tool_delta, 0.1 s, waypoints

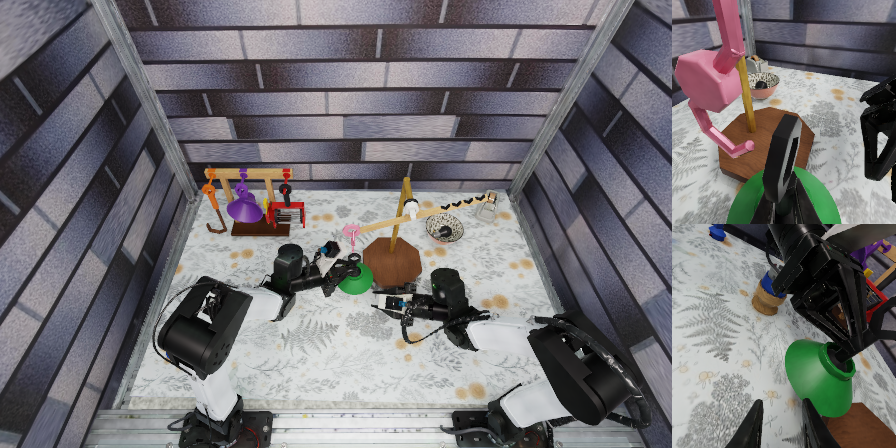R 101 784 388, -88 34 32, 13 -47 87, 30. L 40 757 466, 91 20 37, 37 1 -93, 13. Camera 893, 0 78 63, 100 0 0

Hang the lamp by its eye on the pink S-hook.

R500500501499500500501 L497491502501499499487
